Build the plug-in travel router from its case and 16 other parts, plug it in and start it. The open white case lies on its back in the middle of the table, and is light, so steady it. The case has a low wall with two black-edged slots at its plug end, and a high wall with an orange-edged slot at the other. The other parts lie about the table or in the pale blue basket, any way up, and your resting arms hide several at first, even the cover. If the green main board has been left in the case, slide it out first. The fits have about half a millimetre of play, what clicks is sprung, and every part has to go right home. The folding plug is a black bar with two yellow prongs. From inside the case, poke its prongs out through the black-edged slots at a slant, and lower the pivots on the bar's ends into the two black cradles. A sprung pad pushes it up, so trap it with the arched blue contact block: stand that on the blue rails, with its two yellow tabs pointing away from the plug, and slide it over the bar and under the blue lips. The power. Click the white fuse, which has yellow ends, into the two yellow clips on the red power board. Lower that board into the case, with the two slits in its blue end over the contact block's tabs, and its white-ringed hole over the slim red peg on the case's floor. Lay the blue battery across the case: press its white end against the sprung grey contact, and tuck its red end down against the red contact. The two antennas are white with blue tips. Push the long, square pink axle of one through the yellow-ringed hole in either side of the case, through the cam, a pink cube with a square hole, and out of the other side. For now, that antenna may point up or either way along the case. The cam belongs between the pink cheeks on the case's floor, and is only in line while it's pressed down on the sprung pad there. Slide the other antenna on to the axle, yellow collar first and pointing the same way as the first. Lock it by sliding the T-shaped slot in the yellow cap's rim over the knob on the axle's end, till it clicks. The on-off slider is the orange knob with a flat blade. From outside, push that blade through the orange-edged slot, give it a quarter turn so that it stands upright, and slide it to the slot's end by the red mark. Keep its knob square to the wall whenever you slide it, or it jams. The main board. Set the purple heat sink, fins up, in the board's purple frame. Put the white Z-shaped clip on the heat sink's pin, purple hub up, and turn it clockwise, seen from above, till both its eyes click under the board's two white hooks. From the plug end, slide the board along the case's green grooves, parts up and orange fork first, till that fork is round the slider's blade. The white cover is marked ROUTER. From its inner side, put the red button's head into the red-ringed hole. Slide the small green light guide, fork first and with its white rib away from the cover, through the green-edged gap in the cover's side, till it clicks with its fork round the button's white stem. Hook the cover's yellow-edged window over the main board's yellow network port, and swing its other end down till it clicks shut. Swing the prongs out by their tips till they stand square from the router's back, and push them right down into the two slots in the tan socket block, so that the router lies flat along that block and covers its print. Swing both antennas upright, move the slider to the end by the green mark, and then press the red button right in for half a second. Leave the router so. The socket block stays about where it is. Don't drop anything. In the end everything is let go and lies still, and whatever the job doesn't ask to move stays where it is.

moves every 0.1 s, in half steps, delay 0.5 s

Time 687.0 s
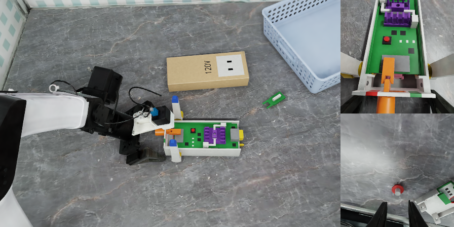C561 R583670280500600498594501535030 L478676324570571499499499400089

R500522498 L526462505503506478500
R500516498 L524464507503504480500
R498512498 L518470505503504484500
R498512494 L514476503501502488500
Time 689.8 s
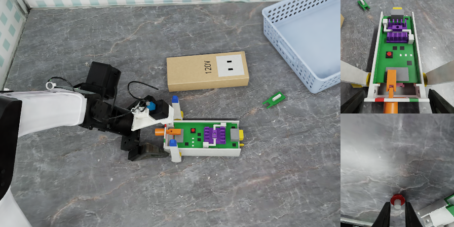C561 R583675280500600500594500535018 L480670325577564498497500400089

R504450508500504500495 L493492486
R517448513500516500504 L499494490
R527456513500528500500 L500494494
R540470508498540502500 L500494496
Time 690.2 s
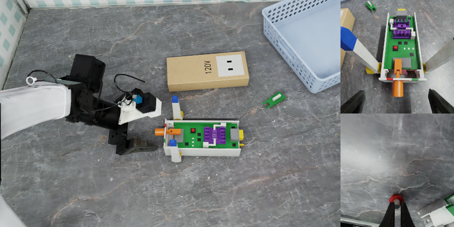C561 R583675280500600500594500535008 L474666326576565500498503400089

R545478510496546502500 L500494498
R551482511496550502500 L500496498
R553480513500550500500
R559480511500552500500
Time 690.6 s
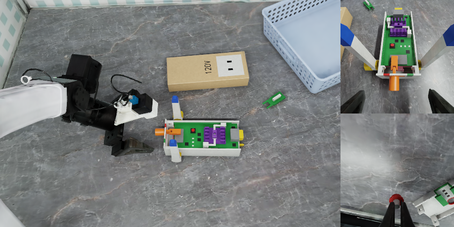C561 R585669282500600501595499531008 L472665325576565498496501400089

R561482509502552500500
R562484507500552500500
R560484505500550500500
R542488506502536500500
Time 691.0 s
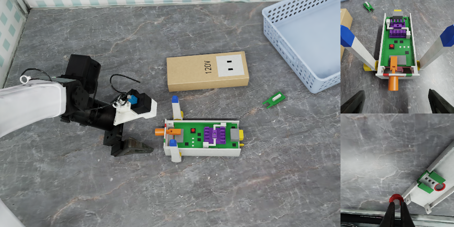C561 R592666283500600500600500507008 L472664325577564498496501400089

R538490502502532498500
R534494500502530500500
R540494502502530498500
R532494506502522498500
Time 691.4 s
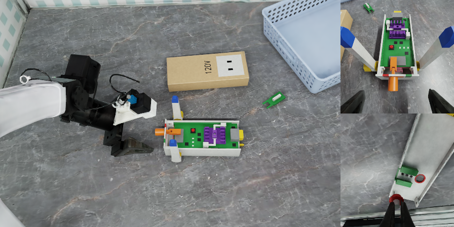C561 R602665283499600499598501480008 L472664325577564497496501400089

R524500509502514498500
R521504509502510496500
R521508509502510496500
R520510507504508496500
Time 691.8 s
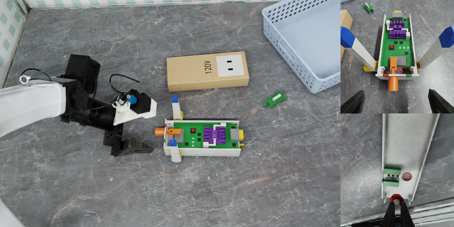C561 R607664282499600499593501463008 L472664325577564497496501400089

R518510505502508496500
R512512503
R506516502
R504516500
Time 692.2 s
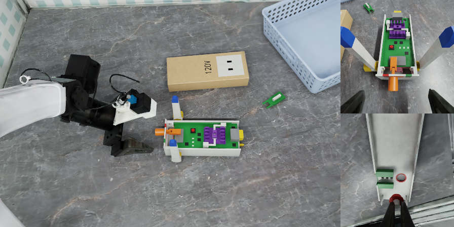C561 R610665282498600499590501456008 L472664325577564497496501400089

R504512500
R506506502
R506504500
R504504500
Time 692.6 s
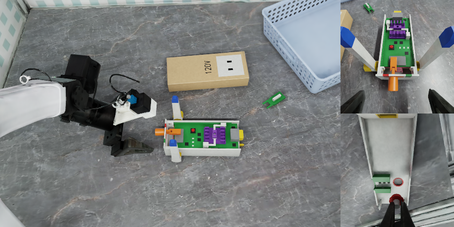C561 R611666283500600500589501454008 L472664325577564497496501400089

R504504500
R504504498
hold
hold
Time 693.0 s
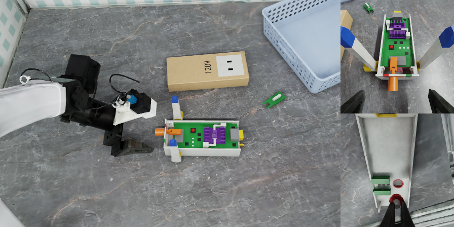C561 R612667283500600500589500454008 L472664325577564497496501400089

hold
hold
R500504498
R500508498502498500500
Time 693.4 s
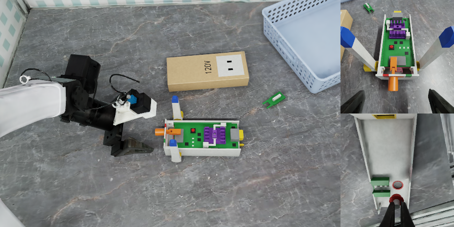C561 R612667283500600500588500453008 L472664325577564497496501400089

R500514498502498498500
R502516500504498496500
R504516502506498496500
R506512504506498494500
R506510506506498494500
R506508508506496494500
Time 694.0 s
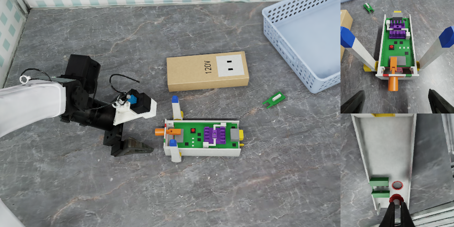C561 R612668283500600500588500452008 L472664325577564497496501400089

R506504508506496496500
R504500508504496496500
R504496506504496496500
R502496504
